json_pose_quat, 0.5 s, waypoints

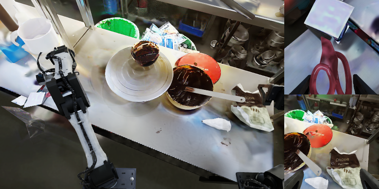R 278 -251 296, 82 1 -57, 1 -100 0, 94. L 406 619 14, -27 54 -80, 90 43 0, 66. Camera 3 190 745, 46 0 -89, 2 -100 1
{"right": {"position": [0.278, -0.251, 0.296], "rotation": [0.001, -0.887, -0.006, -0.463], "gripper": 0.094}, "left": {"position": [0.406, 0.619, 0.014], "rotation": [0.271, -0.505, -0.802, -0.168], "gripper": 0.066}}

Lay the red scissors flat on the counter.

{"left": {"position": [0.403, 0.615, 0.017], "rotation": [0.272, -0.515, -0.799, -0.152], "gripper": 0.057}}
